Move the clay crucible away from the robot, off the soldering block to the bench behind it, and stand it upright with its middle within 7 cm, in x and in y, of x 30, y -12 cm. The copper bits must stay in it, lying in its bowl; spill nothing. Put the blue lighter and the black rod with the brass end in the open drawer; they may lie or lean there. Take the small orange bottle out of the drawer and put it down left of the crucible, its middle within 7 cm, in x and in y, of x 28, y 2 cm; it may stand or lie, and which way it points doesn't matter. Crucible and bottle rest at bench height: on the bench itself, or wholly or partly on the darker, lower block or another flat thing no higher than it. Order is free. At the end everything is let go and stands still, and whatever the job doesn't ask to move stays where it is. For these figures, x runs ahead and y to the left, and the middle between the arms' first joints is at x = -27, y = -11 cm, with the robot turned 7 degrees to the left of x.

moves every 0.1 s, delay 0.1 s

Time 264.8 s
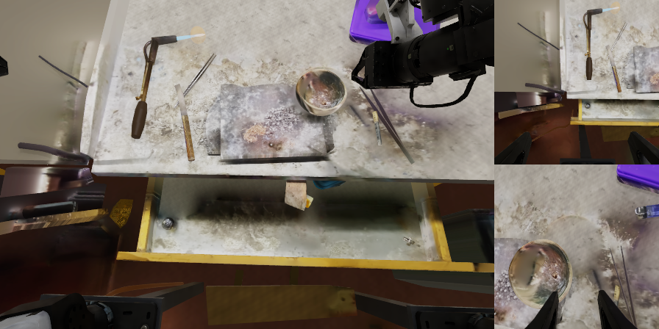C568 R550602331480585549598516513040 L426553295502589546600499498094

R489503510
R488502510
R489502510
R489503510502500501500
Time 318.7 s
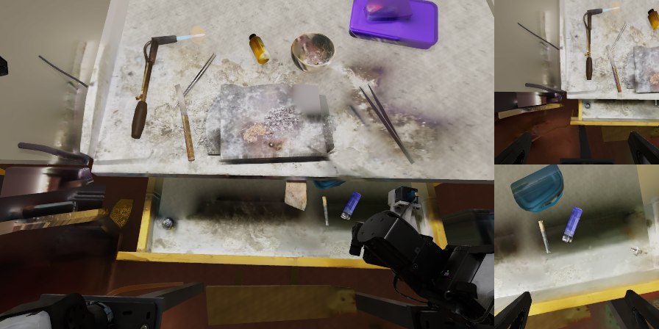C568 R566649264510591540598499478093 L426553295502589546600499498094

R499499502
R499499502
R498499502
R499499502
R499499502
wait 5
R501484507502499500493
R503468514504499500493
R505450524505498499485
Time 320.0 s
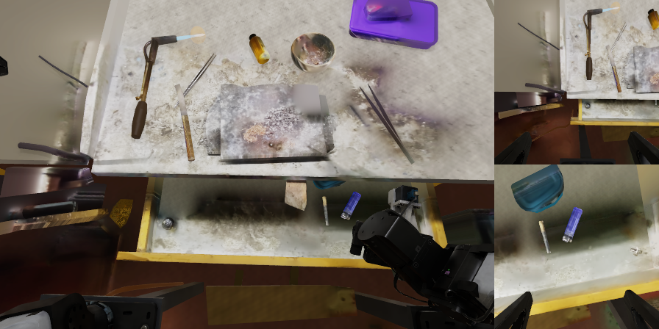C568 R565647265509591541598500478089 L426553295502589546600499498094

R509444528504496497488
R516446529500495494483
R519450527497494492488
R518457531496492492483
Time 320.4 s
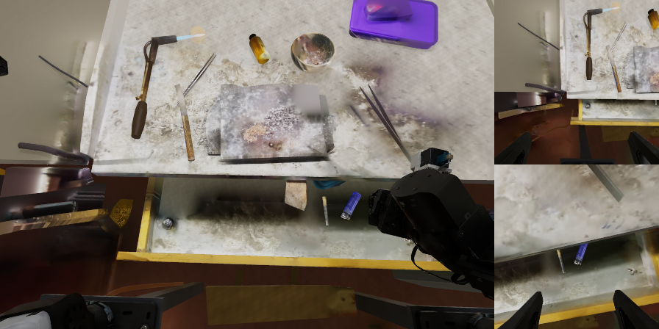C568 R567627279507586550597506476068 L426553295502589546600499498094

R514461537496491494489
R511473537497491495483
R507483537497491496488
R504489535497492497494
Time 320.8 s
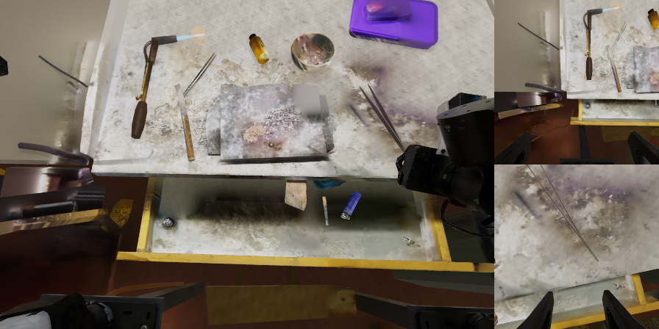C568 R572614293511586550597501478047 L426553295502589546600499498094

R501493525498493499500
R500490529501494500489
R501491533502494501489
R503489543502495501494
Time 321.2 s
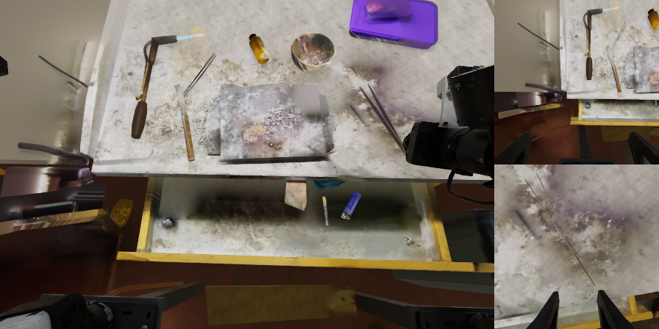C568 R575612302511587548598498482036 L426553295502589546600499498094

R500490535503496501500
R499489536504495501488
R500490537504495502488
R503489546504495502494
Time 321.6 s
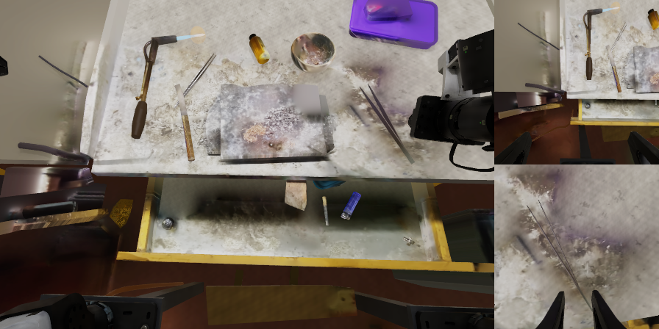C568 R577610312510587549599497483025 L426553295502589546600499498094

R502491536504496502500
R500491537504495501489
R500491538504495501489
R503490547504495501494
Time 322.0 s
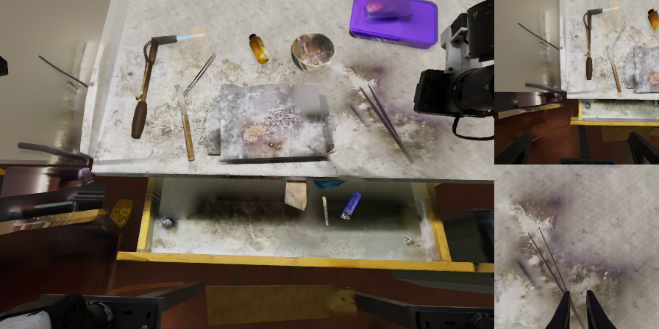C568 R579608324509586551599498485015 L426553295502589546600499498094

R502493535503496501500
R502493533503496501500
R502494535502496501500
R504493544503496501500
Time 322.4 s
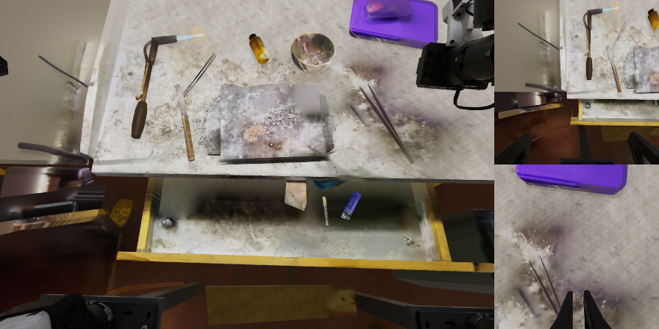C568 R582606336509584553599498487012 L426553295502589546600499498094

R503495534502496501500
R503497531502496501500
R502497533502495501500
R504496543503495502500
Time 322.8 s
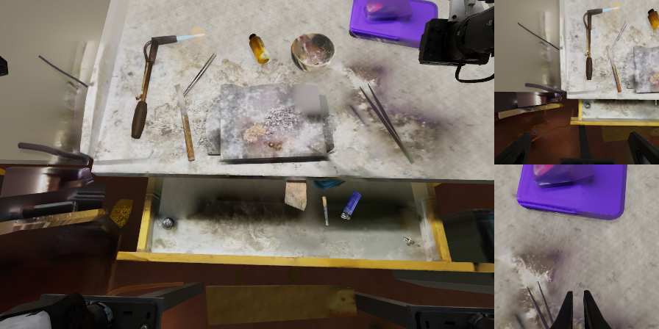C568 R584604347508583555599498488012 L426553295502589546600499498094

R503498533502496502500
R503502532502496501500
R502504533502496501500
R503504543503495501500
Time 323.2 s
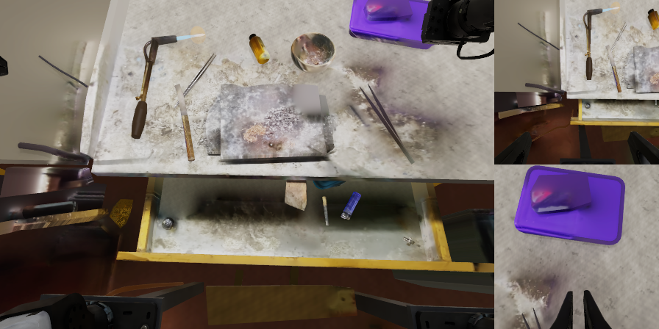C568 R587603359507581557599498490012 L426553295502589546600499498094

R502505532502496501500
R503511529502496501500
R501518529501496501500
R501521536502496502500
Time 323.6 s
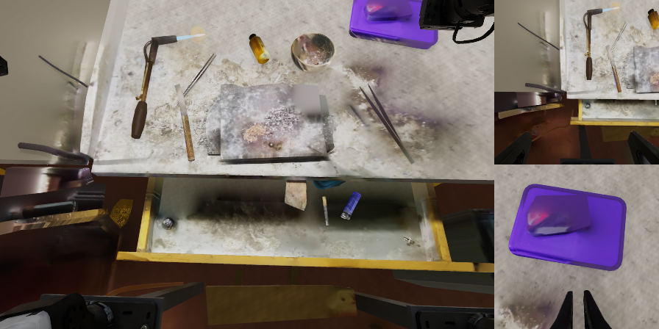C568 R590605370507580560600498492012 L426553295502589546600499498094

R500520528502497502500
R499522518501497501500
R497519514501497501500
R495516516503497501500
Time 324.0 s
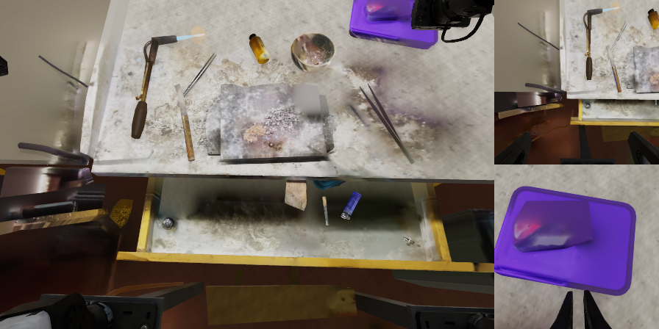C568 R591613377506581559600498493012 L426553295502589546600499498094

R495515516503498502500
R496513514503498502500
R496509514504498502500
R496506514504498502500
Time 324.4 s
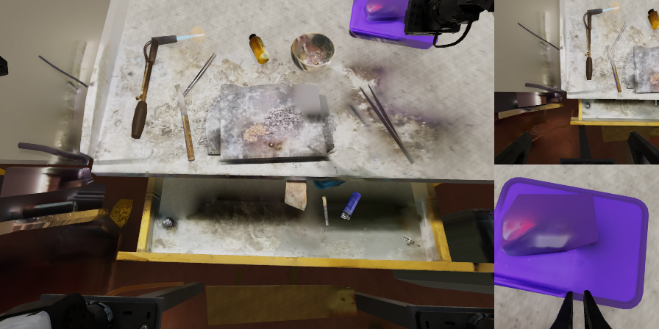C568 R591618378505581558600498494012 L426553295502589546600499498094

R497506513504498501500
R497507513504499501500
R497508512504499501500
R497506511504499501500
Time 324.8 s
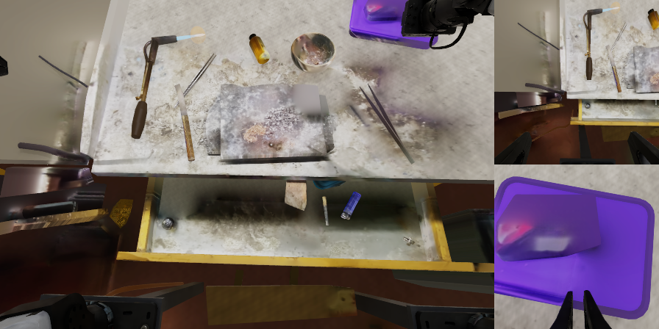C568 R591620380505581559600498494012 L426553295502589546600499498094

R497503510504499502500
R497500510504499502500
R497500509503499502500
R497500509503499501500
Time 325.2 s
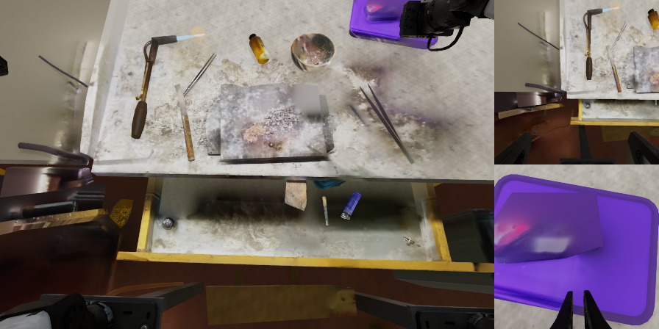C568 R591621381505580559600498494012 L426553295502589546600499498094

R497501508503499501500
R497502505
R497502503
R498500502
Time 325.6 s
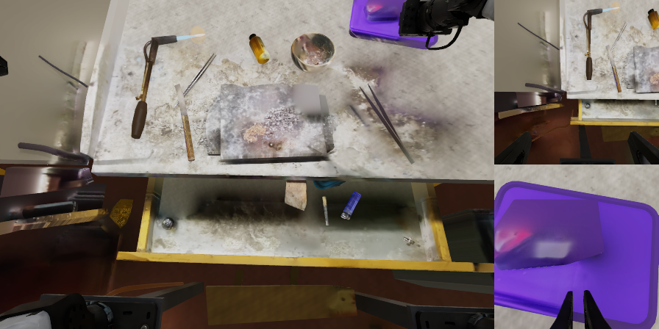C568 R591621382504579561600499494012 L426553295502589546600499498094

R498501501
hold
hold
hold
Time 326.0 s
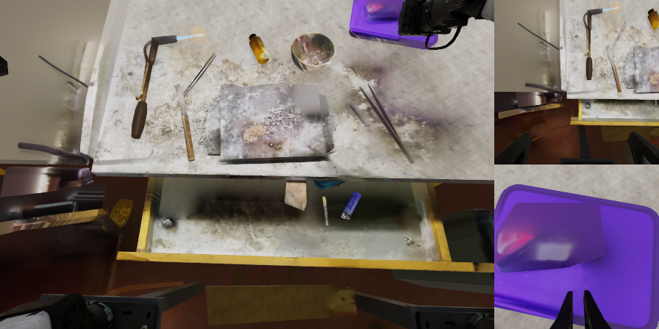C568 R591621383504579562600499494012 L426553295502589546600499498094

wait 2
R500502499
R500505499
R500507499
R500509499
R500512498
R500514497
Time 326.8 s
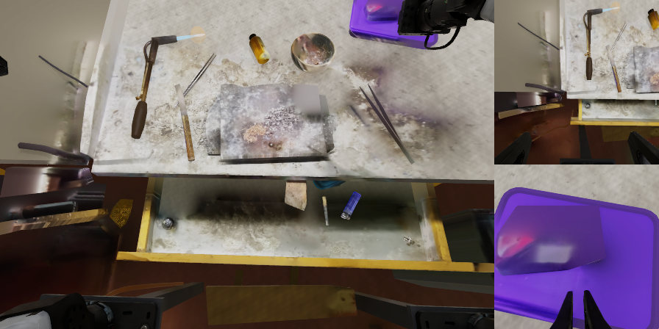C568 R591622384504578563600500494012 L426553295502589546600499498094

R500515496
R500515496
R500512496
R500512495
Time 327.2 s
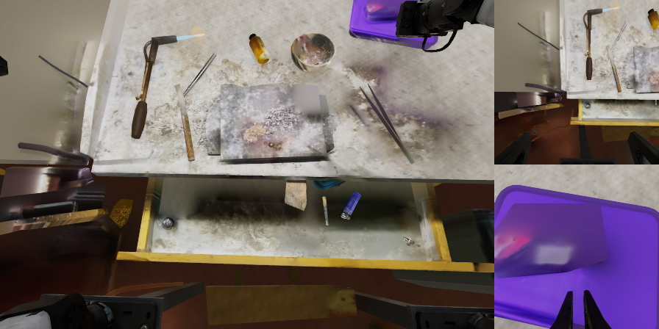C568 R591623384504577563600500494012 L426553295502589546600499498094

R500512494497500500500
R499512494497500500500
R499512494497500500500
R500512493496500500500
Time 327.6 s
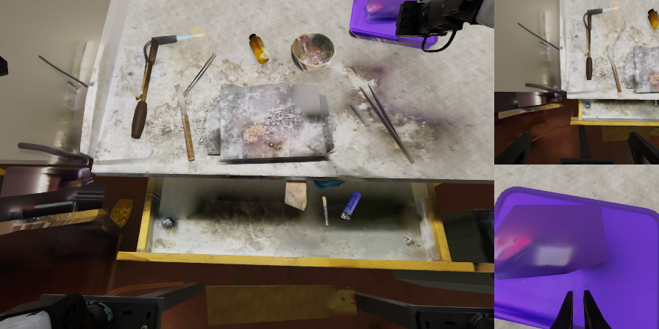C568 R591623384504577564600500494012 L426553295502589546600499498094

R500500500500500500500
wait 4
R500501500
hold
hold
hold
R500502498
R500502495
R500503492
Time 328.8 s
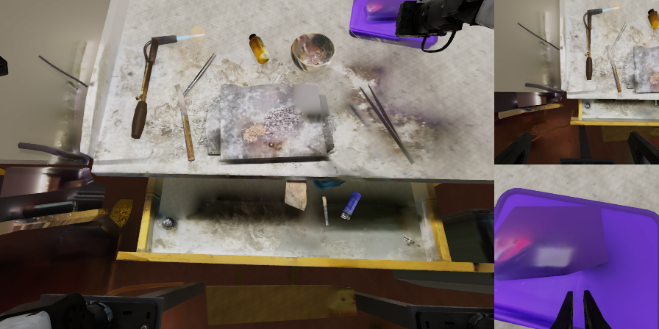C568 R591623385504576564600500494012 L426553295502589546600499498094

R500503489
R500503488
R500503485497500500500
R500503483496500500500
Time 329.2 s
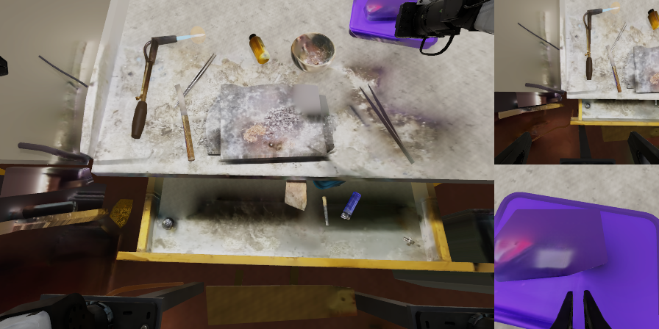C568 R591623385504573568600500494012 L426553295502589546600499498094

R500503483495500500500
R500503485494500500500
R500504487494500500500
R500504487494500500500
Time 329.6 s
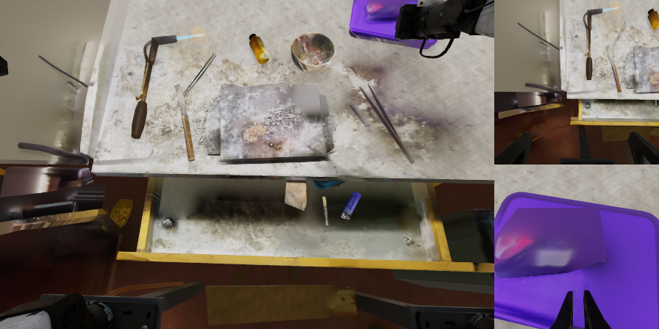C568 R591623384504573569600500494012 L426553295502589546600499498094

R500504488494500500500
R500500500500500500500
hold
hold
R500501498
R500501498
R500501498
R500501498
hold
hold
R500501498
hold
R500501498
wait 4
R500500496
R499500493
R500500491
R500500490
R500500493
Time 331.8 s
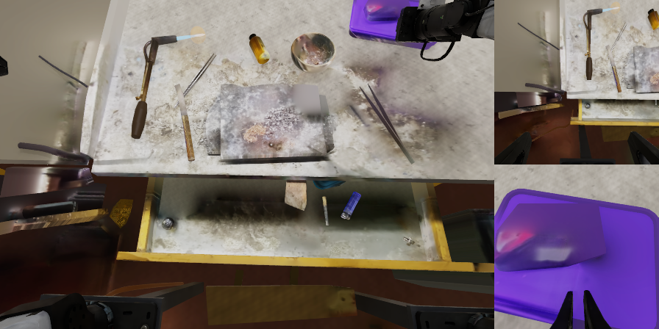C568 R591623382504573569600500494012 L426553295502589546600499498094

R500500493
R500499493
R500499493
R500499496
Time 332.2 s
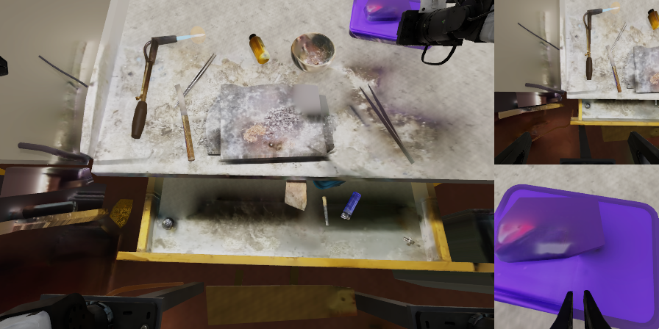C568 R591623379504573569600500494012 L426553295502589546600499498094

hold
hold
hold
R500499497
R500499494
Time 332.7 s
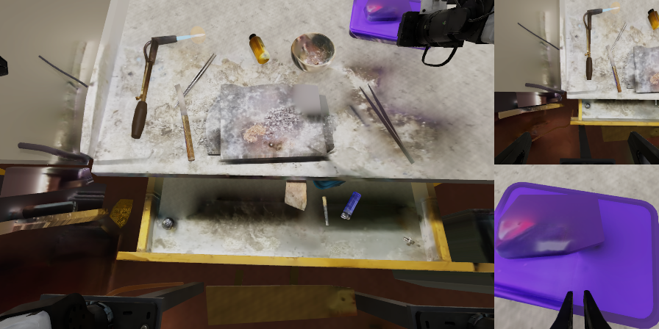C568 R591623379504573569600500494012 L426553295502589546600499498094

R500499494
R500499494
R500499493
R500499494
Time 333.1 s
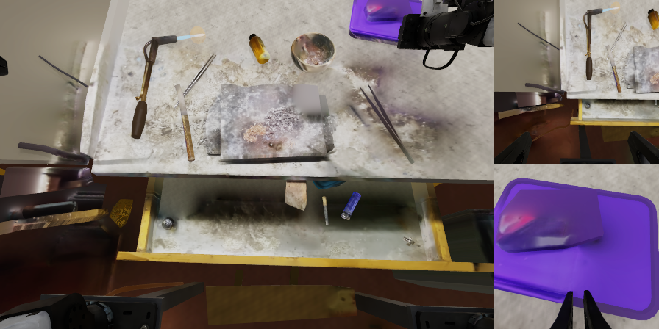C568 R591623377504573568600500494012 L426553295502589546600499498094

R501499497
hold
hold
hold
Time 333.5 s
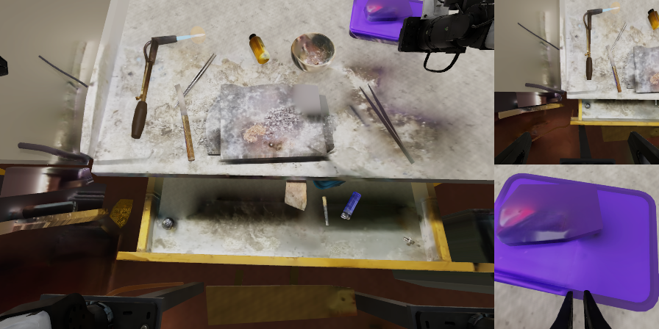C568 R591623375504573568600500494012 L426553295502589546600499498094

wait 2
R500485502
R500471504
R500454495501500500536
R499439488503500500536
R499423481508500500540
R499428492512500500540
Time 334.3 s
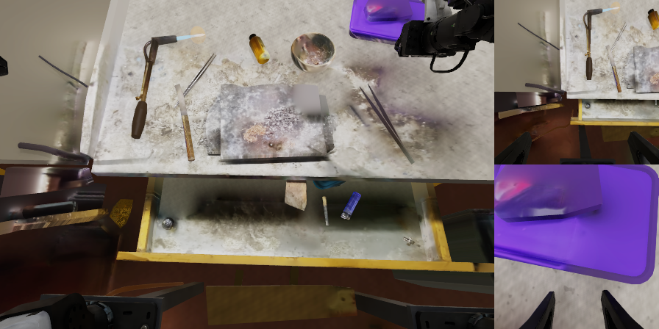C568 R591618367504580559600499495057 L426553295502589546600499498094

R499434486512500500535
R498444480511500500517
R498447467508500500505
R498448484510500500500
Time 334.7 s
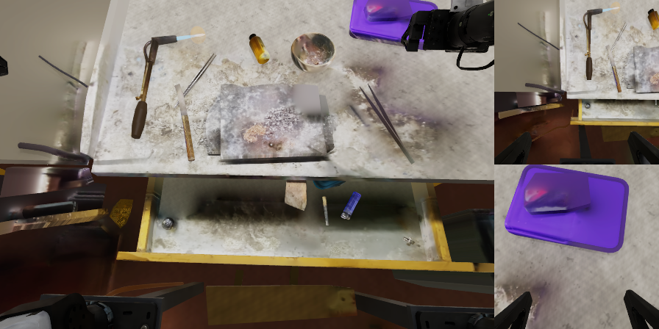C568 R591608357504580560600499495093 L426553295502589546600499498094

R498453503513500500500
R497465514512500500500
R497477515510500500500
R497477515510500500500
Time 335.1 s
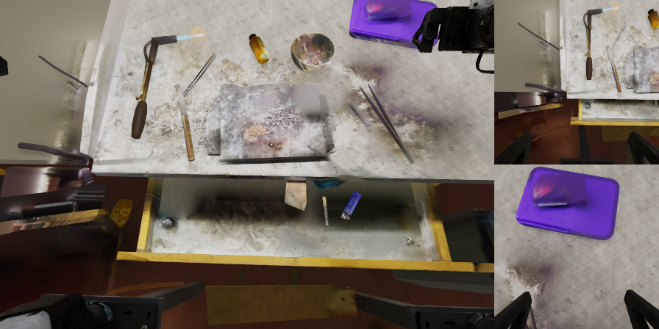C568 R591601351504579561600499495093 L426553295502589546600499498094

R497477516510500500500
R497477515510500500500
R497478514509500500500
R499481511508500500500
R500484508506501500500
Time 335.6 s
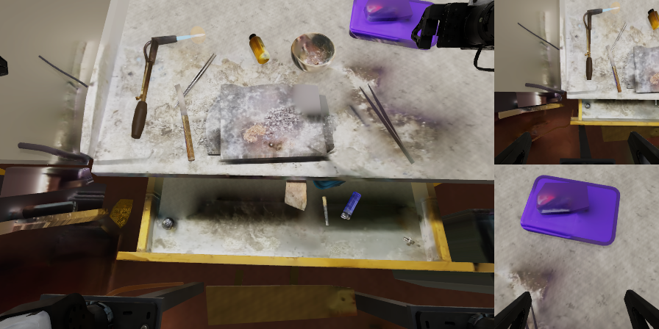C568 R590600353503577564600500495093 L426553295502589546600499498094

R501486506504501500500
R501491503
R501496501
R501502498
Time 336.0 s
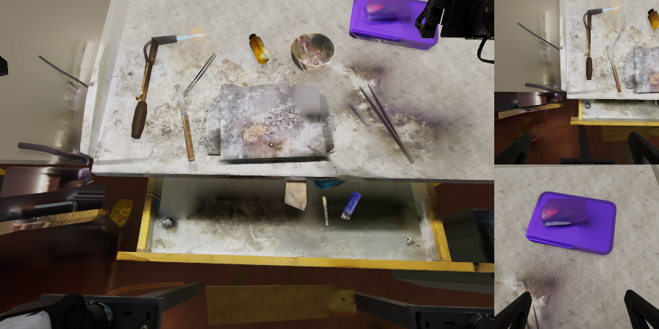C568 R590595356503573568600500495093 L426553295502589546600499498094

R501504498
R501504498
R501504498
R500504498
R500504498
R500504498
R500504498
R500503499
R500503499
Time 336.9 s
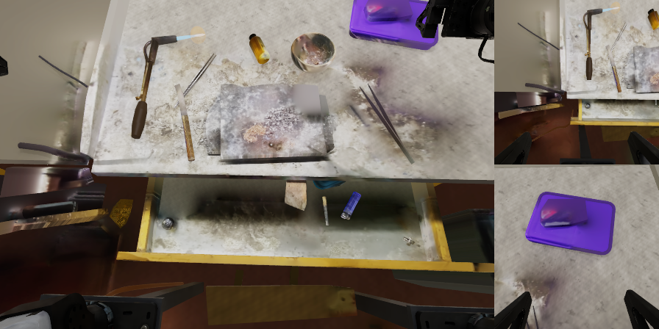C568 R590595355504573568600500494093 L426553295502589546600499498094

R500503499
R500502500
R500502500
hold
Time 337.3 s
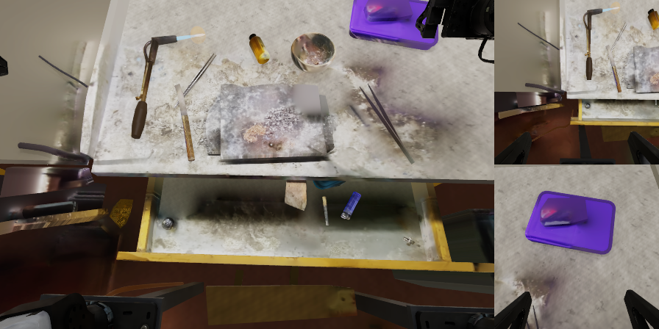C568 R590595355504573568600500494093 L426553295502589546600499498094

hold
hold
hold
hold
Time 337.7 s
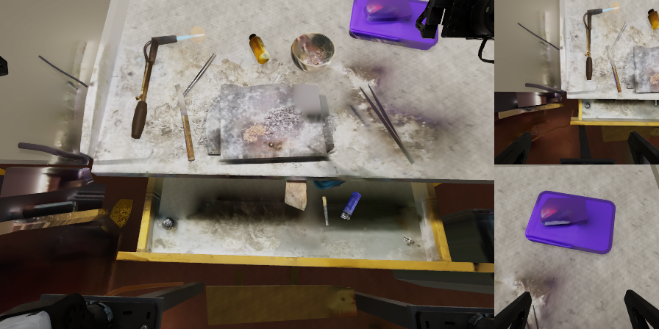C568 R590595355504574568600500494093 L426553295502589546600499498094

hold
hold
hold
hold
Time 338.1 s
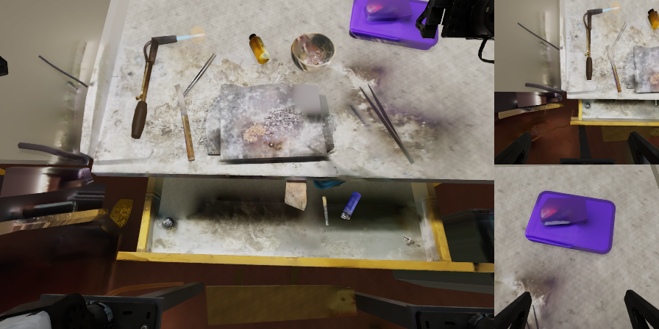C568 R590595355504574568600500494093 L426553295502589546600499498094

done
